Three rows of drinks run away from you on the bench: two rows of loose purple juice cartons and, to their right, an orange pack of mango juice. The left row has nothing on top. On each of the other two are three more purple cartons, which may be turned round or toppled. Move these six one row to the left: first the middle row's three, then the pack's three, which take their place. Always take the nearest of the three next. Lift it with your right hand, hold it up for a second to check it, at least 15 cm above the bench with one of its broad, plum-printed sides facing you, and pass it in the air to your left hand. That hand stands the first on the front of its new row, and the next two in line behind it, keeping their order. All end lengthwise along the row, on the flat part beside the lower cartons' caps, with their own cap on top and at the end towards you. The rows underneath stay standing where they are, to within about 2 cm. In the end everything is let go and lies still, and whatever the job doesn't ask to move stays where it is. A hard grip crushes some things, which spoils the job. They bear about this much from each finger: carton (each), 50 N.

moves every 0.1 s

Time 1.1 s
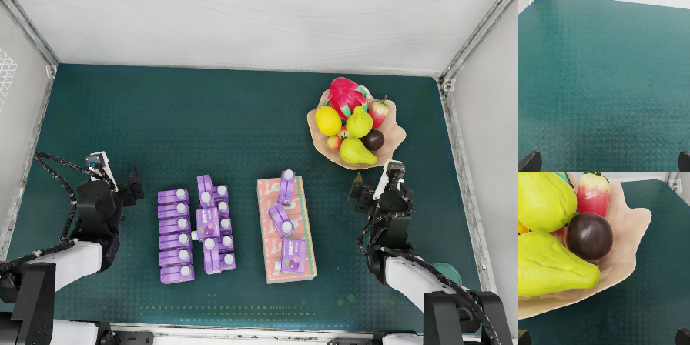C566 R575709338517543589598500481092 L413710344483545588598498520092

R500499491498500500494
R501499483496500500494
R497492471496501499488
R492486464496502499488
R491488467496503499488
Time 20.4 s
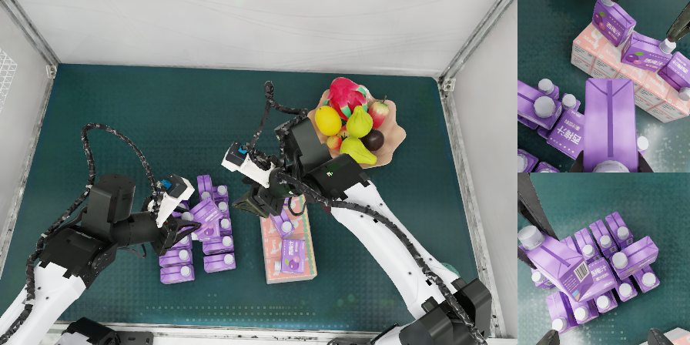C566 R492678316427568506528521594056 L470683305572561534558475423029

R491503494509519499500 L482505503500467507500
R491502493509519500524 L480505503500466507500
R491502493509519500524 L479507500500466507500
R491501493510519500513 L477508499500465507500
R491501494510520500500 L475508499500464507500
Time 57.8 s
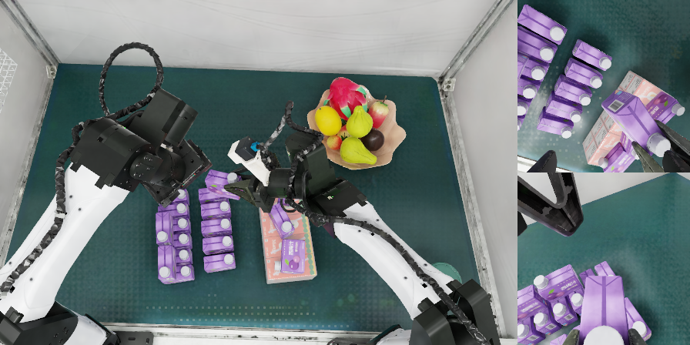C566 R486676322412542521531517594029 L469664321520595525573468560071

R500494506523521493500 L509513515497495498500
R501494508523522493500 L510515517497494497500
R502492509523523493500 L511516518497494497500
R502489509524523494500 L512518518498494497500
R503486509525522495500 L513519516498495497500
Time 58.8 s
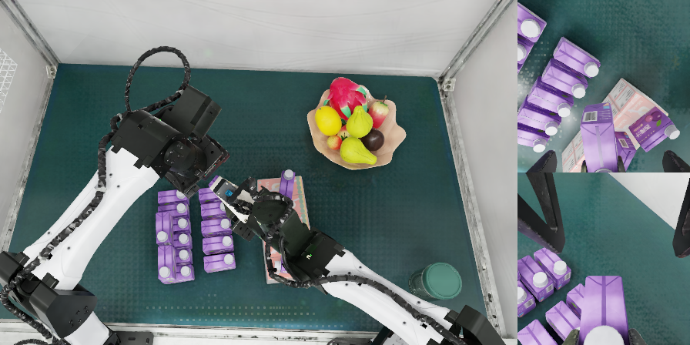C566 R486683320437545564560475576029 L476674328521595522567470567071

R497481502510505502500 L506516500
R497481501509503503500 L506514500
R498481503508503503500 L505513500
R498481503507502504500 L504512499
R498482502507502504500 L504510499499500500495
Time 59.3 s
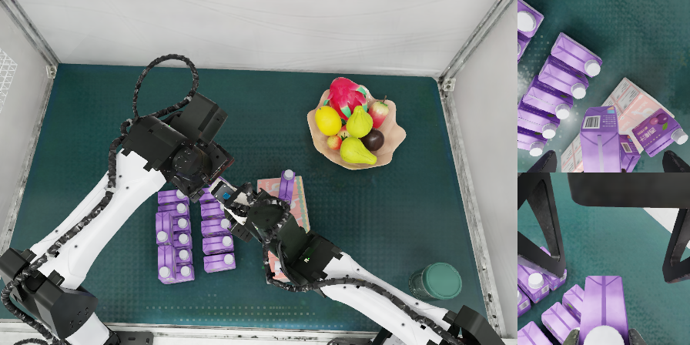C566 R486682320439544566561473574029 L477678327521596521567471568071

R498482502507502504500 L504509499500500500495
R498483502506501503500 L503510498499500501491
R499488502504501502500 L503512497499500501491
R499493501 L501509498499499501491
R499497501 L500509499499499501491
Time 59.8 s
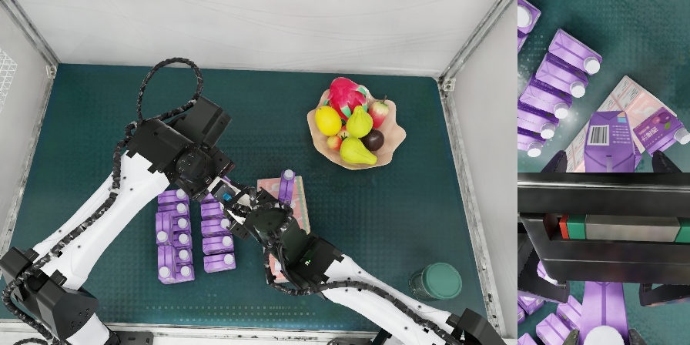C566 R486678320439539569563470572029 L479679326521596520568471568056

L499506500499499501491
L499506500499499501491
L499506500500499501491
L499506500500499501491
L499506500500500501491
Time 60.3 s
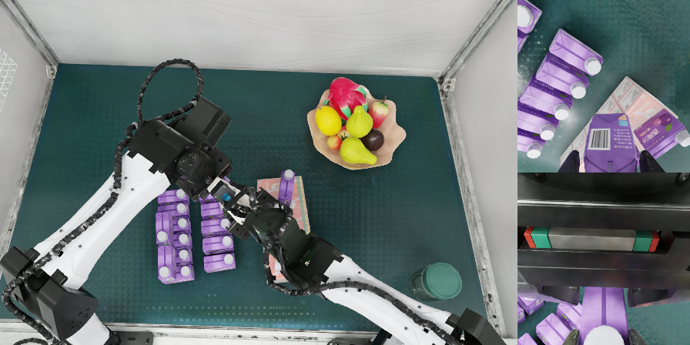C566 R486678320439539569563470572029 L478681326520596520567471568039

L500503500500500500491
L500501500500500500491
L500500500500500500491
L499501499500500500491
L499501499500500500491
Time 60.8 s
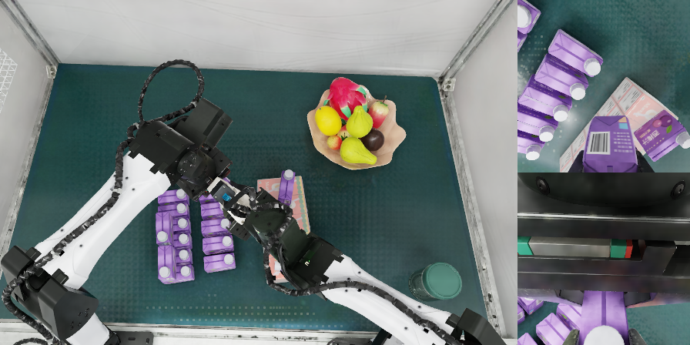C566 R486678320439539569563470572029 L479681327521596520567471568030

L499501499500500500495
R499497500 L499499499500500501495
R499497501 L498499500500500501495
R499497501 L498499500500500501506
R499497501 L498498500
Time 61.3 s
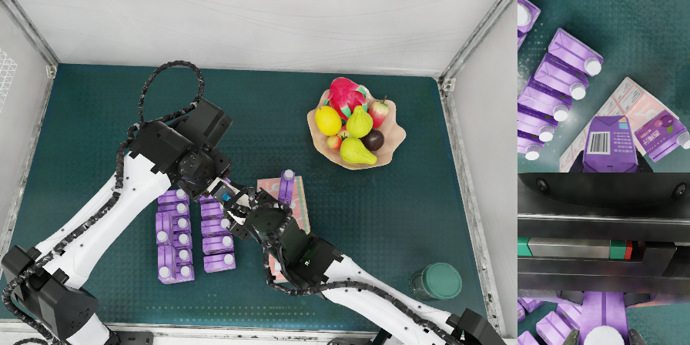C566 R486679320440540569562470572029 L479681327521596520567471568029

R499497501 L499499500
R499497500 L499498500
R499497501 L499499500
R499497500 L499498500
R499498500
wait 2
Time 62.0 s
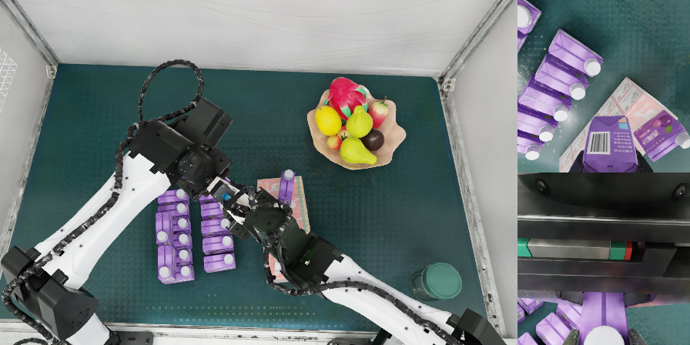C566 R486678320439539569563470572029 L479681327520596520567471568029

hold
hold
R500500500500500501528
R500500500500500501528
R501503499499500499516
R503512497497500497500 L503500501
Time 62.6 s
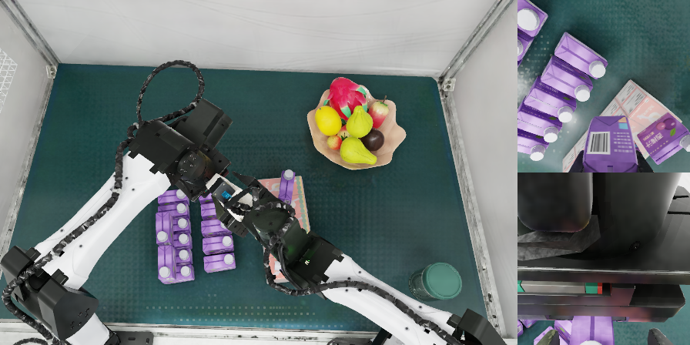C566 R484675321438534571564470571056 L478681326518596520567473569029

R504514497497500496500 L503500501
R504514497497500496500 L503500501
R509513492496500495500 L499501501500504499500
R514512487496500495500 L495502502500506500500
R524507479496503497500 L486504504500510503500
R531506472496506499500 L479505505500513505500
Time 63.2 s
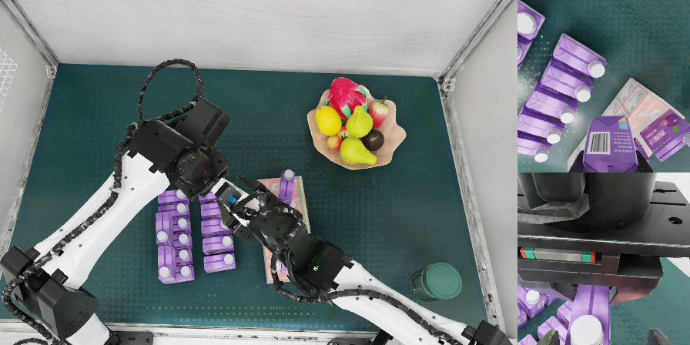C566 R487674318438535570564470571056 L478681326519596520571473565029

R527508477496507499500 L479506504500511505500
R528516478495512500533 L476507503499512506500
R531526479494517501533 L473509502499513507500
R535533476493519501516 L470509502498514508500
R537532476493521503500 L467510503498514509500
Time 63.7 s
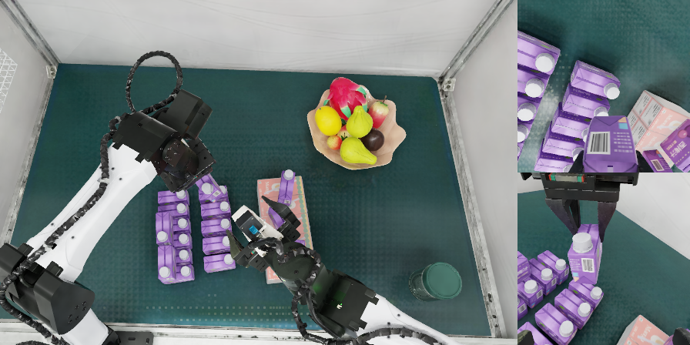C566 R496674305442534574571475566089 L469682330516597519580476555029

R537529477494523504500 L468509503498514509500
R536530477494524504500 L469509503498514509500
R537533476494524504500 L470510502498514510500
R539534476495525503500 L471509502498514510500
R540533477495525503500 L472508502498513510500
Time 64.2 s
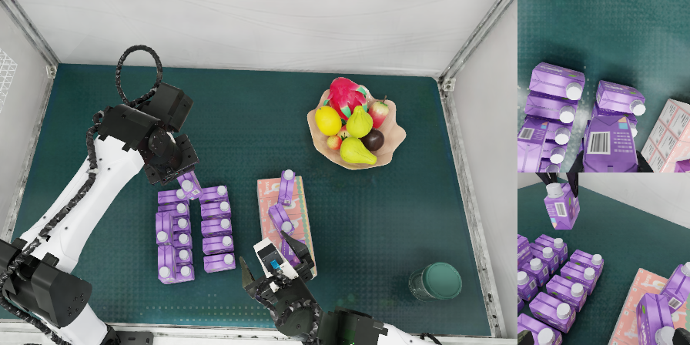C566 R504682290454535582585489552089 L459684333510598517590483541029

R540532476496524503500 L472508502498515511500
R541532476497523502500 L471508503499516512500
R536527486499519499500 L478505502499513509500
R535524490500518498500 L478505502499513510500
R533521491501517498500 L477506501499515511500
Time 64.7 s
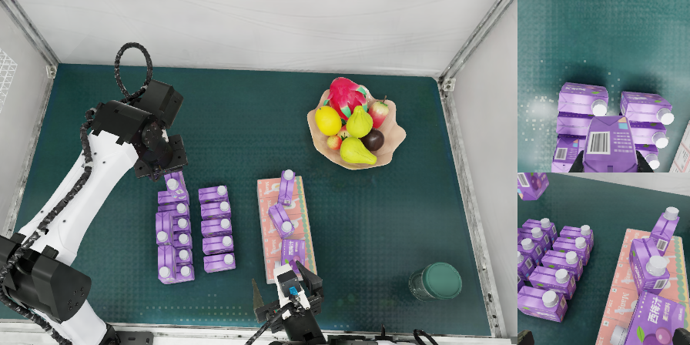C566 R511690279465538586593499538089 L453685335504599516596492525029

R529519487501515498500 L477514503500514510500
R525513488502514500500 L478521505501512509500
R522506497504512500500 L483519503501508507500
R520504501506510498500 L489516503503505505500
R517503504507509496500 L493512502503503503500
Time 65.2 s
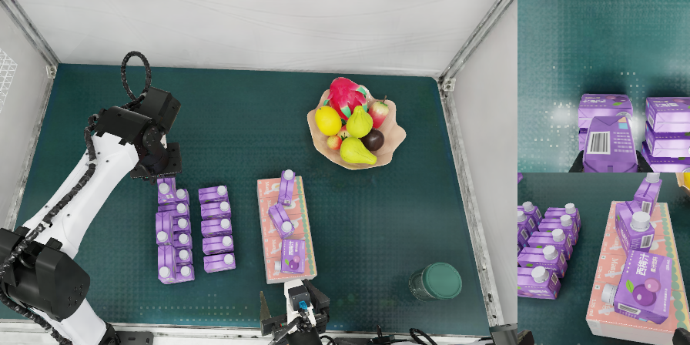C566 R515696273473542586596505528089 L449693336498599514599500514029

R512503503508507494500 L493513499503502502500
R510502503508505494500 L494508499503501502500
R510499504508504494500 L494504500503501501500
R510499507509504494500 L494499499504500501500
R509500509509504493500 L494499498503500501500
